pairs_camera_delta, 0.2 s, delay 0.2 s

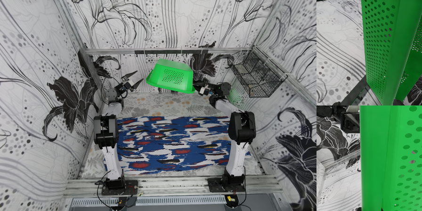R 201 -131 790, -98 -20 -3, 20 -88 -43, 14. L -117 -174 761, 82 -57 -4, 55 76 34, 49. Camera 879, 0 -63 -78

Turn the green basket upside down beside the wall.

R: position x=-7 y=+36 z=-15 rotation rx=+3.5 ry=+12.9 rz=+6.6 grip=-14 | L: position x=-62 y=+6 z=-25 rotation rx=-4.6 ry=-4.0 rz=-8.0 grip=+1
